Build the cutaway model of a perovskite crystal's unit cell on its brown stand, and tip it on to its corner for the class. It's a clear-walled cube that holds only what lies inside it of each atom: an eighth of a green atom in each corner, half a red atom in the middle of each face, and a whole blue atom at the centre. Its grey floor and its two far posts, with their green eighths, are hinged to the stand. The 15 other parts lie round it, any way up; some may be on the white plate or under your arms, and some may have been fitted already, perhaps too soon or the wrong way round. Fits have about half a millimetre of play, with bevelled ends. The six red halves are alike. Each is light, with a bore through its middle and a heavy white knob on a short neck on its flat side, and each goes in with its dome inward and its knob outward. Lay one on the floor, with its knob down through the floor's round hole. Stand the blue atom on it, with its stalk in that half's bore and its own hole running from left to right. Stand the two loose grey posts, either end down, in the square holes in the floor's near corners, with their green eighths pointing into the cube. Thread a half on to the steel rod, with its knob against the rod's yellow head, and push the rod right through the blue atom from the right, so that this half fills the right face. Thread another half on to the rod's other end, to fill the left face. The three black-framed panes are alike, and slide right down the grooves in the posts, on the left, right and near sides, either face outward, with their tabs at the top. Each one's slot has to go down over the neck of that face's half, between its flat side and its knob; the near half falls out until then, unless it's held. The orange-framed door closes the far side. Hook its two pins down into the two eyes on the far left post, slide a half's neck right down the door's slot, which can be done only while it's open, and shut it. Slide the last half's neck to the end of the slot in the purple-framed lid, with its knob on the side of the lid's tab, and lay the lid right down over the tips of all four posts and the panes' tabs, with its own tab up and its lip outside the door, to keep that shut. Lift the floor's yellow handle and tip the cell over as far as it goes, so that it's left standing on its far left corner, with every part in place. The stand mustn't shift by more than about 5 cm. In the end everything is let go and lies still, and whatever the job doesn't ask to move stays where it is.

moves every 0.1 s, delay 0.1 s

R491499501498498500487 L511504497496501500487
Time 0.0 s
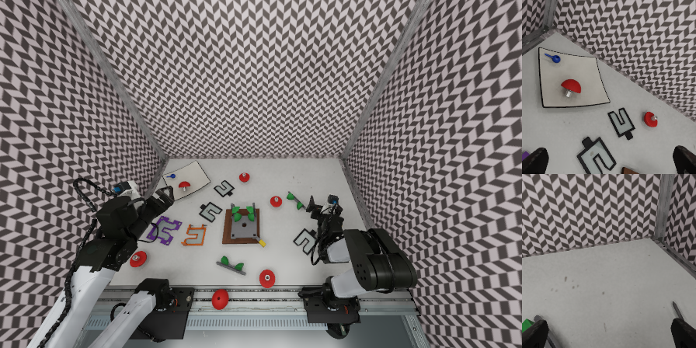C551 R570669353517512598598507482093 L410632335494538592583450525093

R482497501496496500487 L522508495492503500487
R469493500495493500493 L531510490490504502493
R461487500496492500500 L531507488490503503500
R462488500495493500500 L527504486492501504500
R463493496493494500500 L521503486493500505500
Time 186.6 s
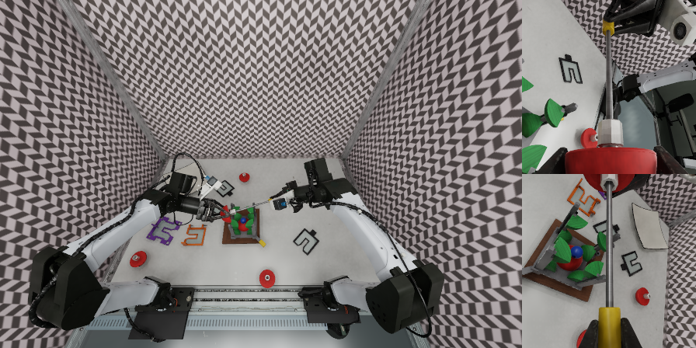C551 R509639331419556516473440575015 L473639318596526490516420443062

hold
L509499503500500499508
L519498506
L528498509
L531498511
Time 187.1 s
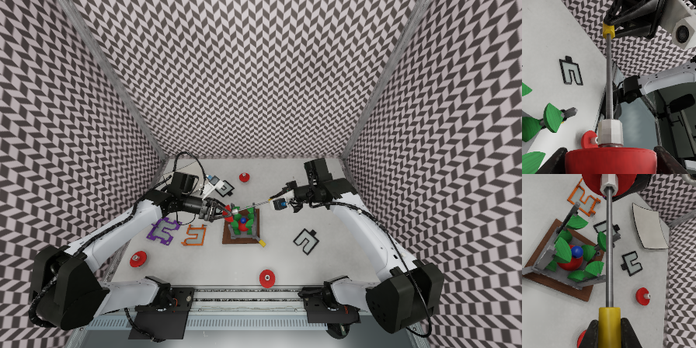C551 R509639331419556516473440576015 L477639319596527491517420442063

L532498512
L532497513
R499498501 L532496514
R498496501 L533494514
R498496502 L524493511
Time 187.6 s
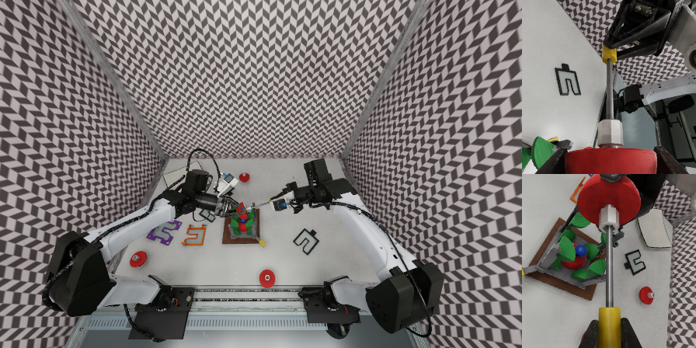C551 R510640331420558515473442576015 L489640323596527490516419443063

R498495501 L522493511
R498495501 L521493510
R498496501 L522493510
R498496500 L517494507
R499497500 L514495506
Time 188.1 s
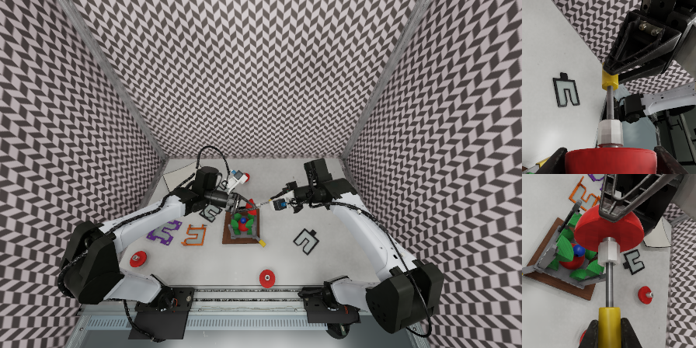C551 R510640331419557516473441576015 L496640325596527490517419444063

R499497500 L513495505
R499497499 L514495505
R499498499 L514496505
R499498499 L514496505
L514497505
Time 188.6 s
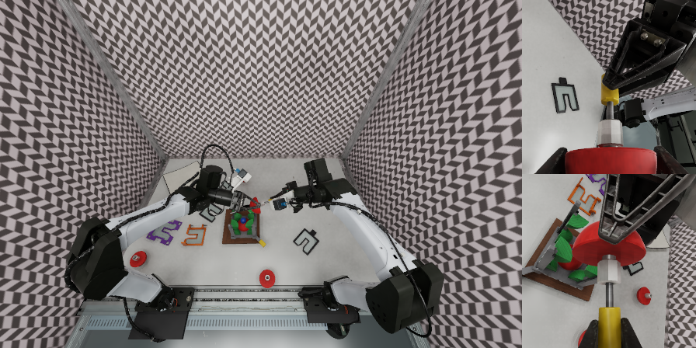C551 R510640331419556516474440576015 L499639327596526491517419444063

L512497504
L509497504
L507497503
L506498502
L505498502
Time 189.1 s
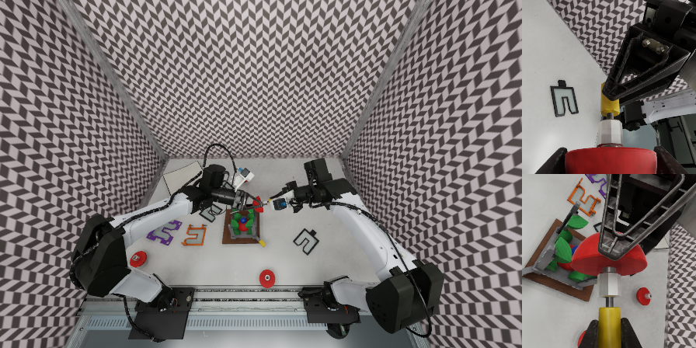C551 R510639331419556516474440576015 L501639327596526491517419444063

L505498502
L505498502
L505498502
L503498501
L501499501
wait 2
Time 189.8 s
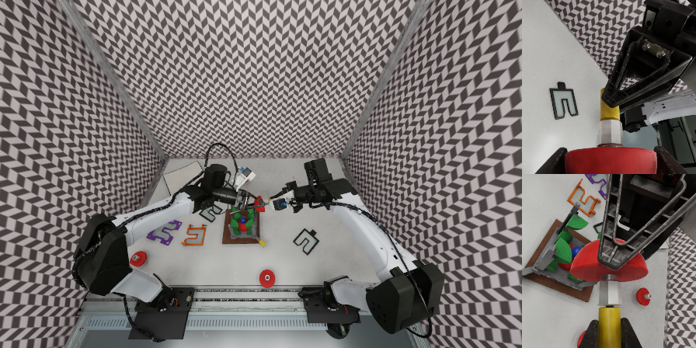C551 R509639331419556516474440576015 L502639328596526491516419443063

L500499501501500500514
L500499501501500500513
L500499501501500500508
L498499502
L498500502
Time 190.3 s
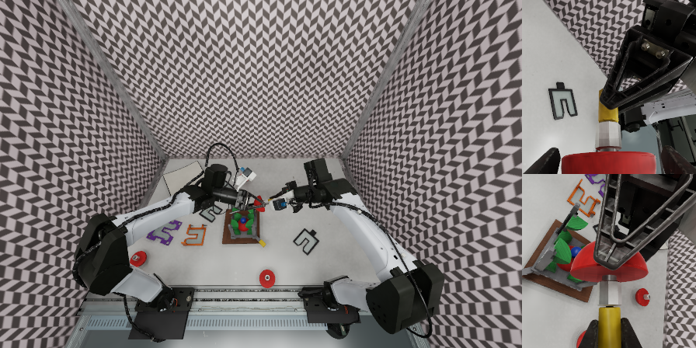C551 R509639331419556516473440575015 L503639327596526490516420443075

L498500502
L498500501
L498500501
hold
hold
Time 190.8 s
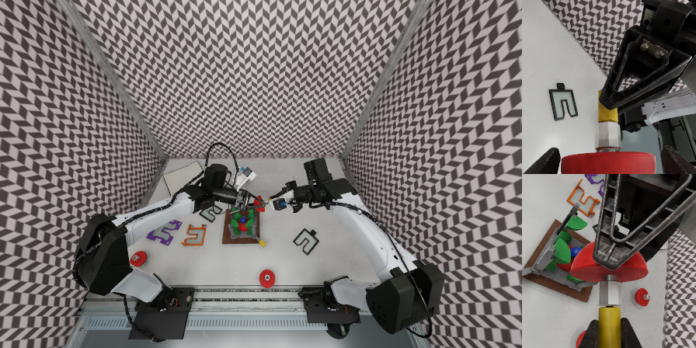C551 R509639331419556516473440575015 L503638327596526490516420442075

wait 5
L492498502
L485496503
L485496503
L485492500
L485491497
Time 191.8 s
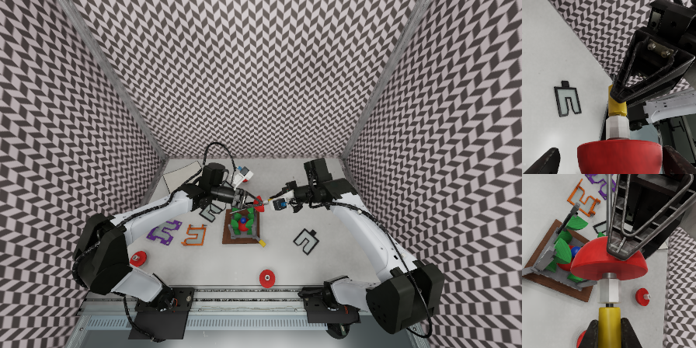C551 R509639331419556516473440575015 L499639329596527491517420443075

L484491497
L487491497
L489491497
L490490495
L489489496
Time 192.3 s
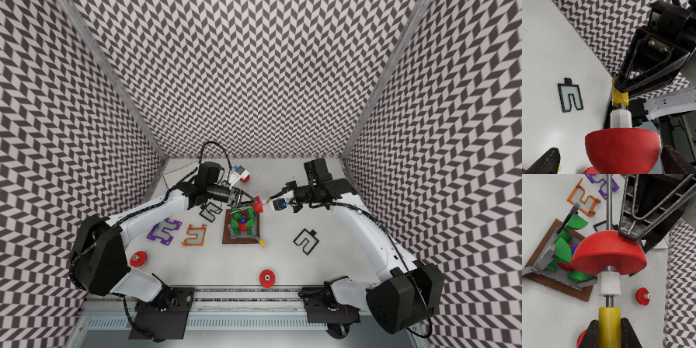C551 R509639331419556516473440575015 L495639330596528491518419444075

L488487495502501498500
L488486495502501497500
L491486494502502497500
L494488493502502497500
L497490493501502498500
